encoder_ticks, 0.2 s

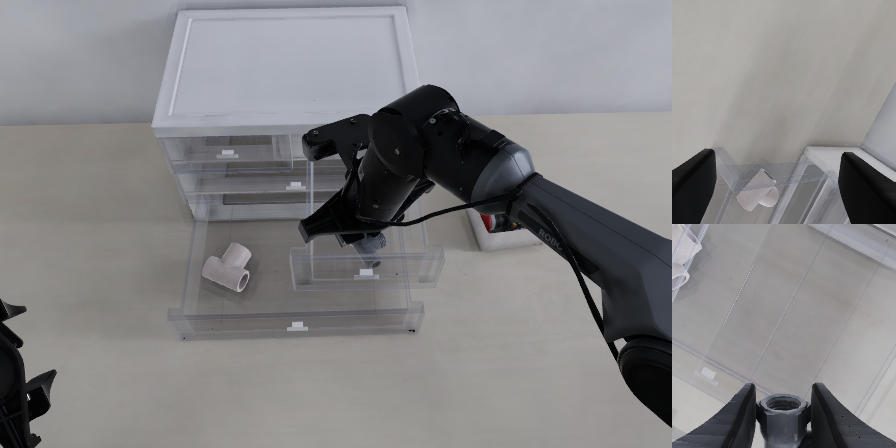R joints 31 114 -102 3 67 11, 355 1 176, 17 19 -97, 46 -88 -9, 28. L joints 20 46 -29 -14 42 -81, 208 348 190, 60 9 -79, 72 36 59, 67. Camera 12 32 697, 56 -1 -83, -2 -100 0
2404,3349,883,2083,2815,2171,28,2280,2572,1720,1883,2529,1126,67

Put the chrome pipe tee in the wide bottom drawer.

2405,3344,886,2082,2813,2172,23,2280,2572,1720,1883,2529,1126,67
